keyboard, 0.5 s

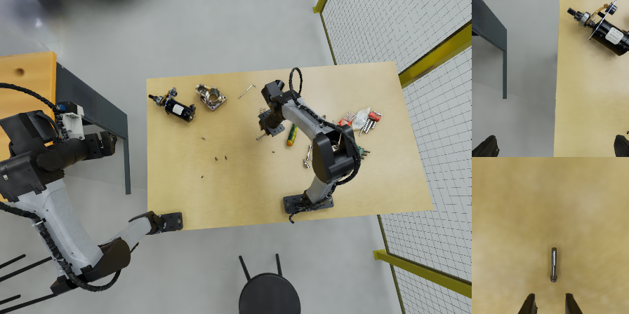R 122 863 275, -21 97 -12, 55 1 -83, 25. L -400 592 161, -7 88 48, 99 0 13, 93. Camera 915, 0 98 19, 100 0 0

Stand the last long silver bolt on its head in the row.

R> f25 s4 x1
